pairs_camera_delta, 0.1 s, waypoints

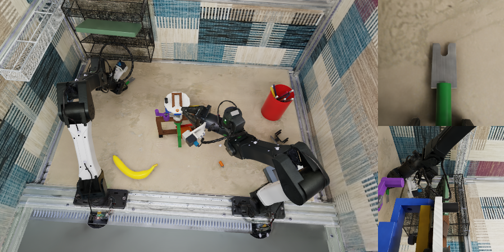R -15 -55 845, -90 -39 20, 2 -49 -87, 7. L -336 -205 1179, 34 -6 94, 83 49 -27, 33. Camera 946, 2 -49 -87

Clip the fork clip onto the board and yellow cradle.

R: position x=+0 y=+0 z=-1 rotation rx=-0.3 ry=+0.1 rz=-0.2 grip=-7 | L: position x=+5 y=-5 z=+1 rotation rx=+0.3 ry=+0.2 rz=+0.3 grip=+1
